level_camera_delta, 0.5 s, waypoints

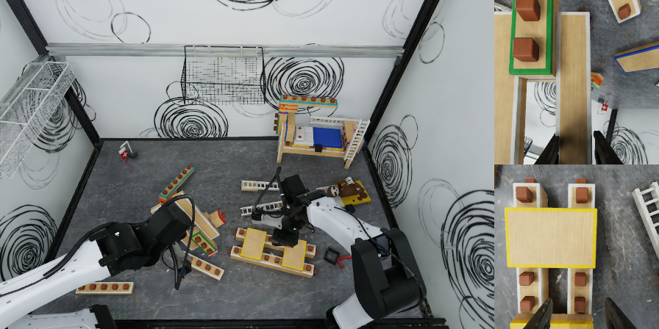R 103 822 397, -32 94 9, 24 -1 97, 47. L -192 694 363, 1 71 71, -86 36 -35, 31. Camera 897, 1 77 64, 100 -1 0

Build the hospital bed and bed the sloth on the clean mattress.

R492521510502501502499 L500500500500500500469
